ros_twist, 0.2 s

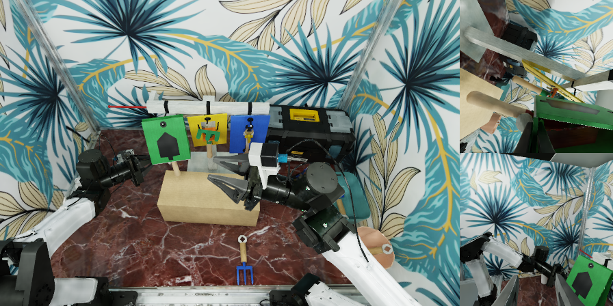R 169 -47 493, 21 95 22, 97 -22 4, 40. L 373 161 257, 59 -79 -13, 36 12 93, 8. Camera -108 -64 896, 62 -2 -78, 0 -100 2

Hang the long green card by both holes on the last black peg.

right_twist: {linear: {x: 0.000, y: 0.000, z: 0.000}, angular: {x: 0.00, y: 0.00, z: 0.00}}
right_gripper: {position: 0.040}
left_twist: {linear: {x: 0.006, y: 0.007, z: -0.009}, angular: {x: -0.01, y: 0.03, z: 0.06}}
left_gripper: {position: 0.024}
